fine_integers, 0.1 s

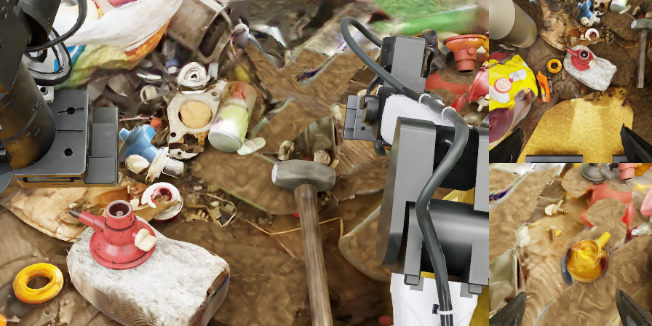R 631 -323 97, 70 -28 -66, -28 -95 11, 86. L 276 113 348, 48 -1 -88, 0 -100 1, 92. Camera -125 -2 735, 72 -10 -69, -7 -100 6
63119,-32257,9705,26626,-3155,11756,8562,27590,11278,34798,30288,15,7793,9180

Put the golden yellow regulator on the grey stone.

63904,-34343,10758,26249,-3587,11995,8606,27598,11279,34822,30281,19,7809,9180
